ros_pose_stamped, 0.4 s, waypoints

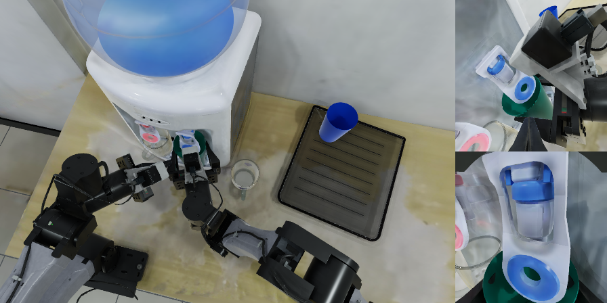R 294 161 115, 91 42 -6, 42 -91 -2, 76. L 229 196 168, 69 -62 -37, -72 -55 -43, 0. Camera 58 14 806, 34 8 -94, 22 -97 0
right_pose: {position: {x: 0.2937, y: 0.1614, z: 0.1153}, orientation: {x: -0.712, y: -0.149, z: -0.669, w: 0.152}}
right_gripper: {position: 0.0759}
left_pose: {position: {x: 0.2290, y: 0.1962, z: 0.1678}, orientation: {x: 0.682, y: -0.469, z: 0.557, w: 0.070}}
left_gripper: {position: 0.0000}

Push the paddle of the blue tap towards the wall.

right_gripper: {position: 0.0541}
left_pose: {position: {x: 0.2400, y: 0.1894, z: 0.1693}, orientation: {x: 0.683, y: -0.466, z: 0.559, w: 0.066}}
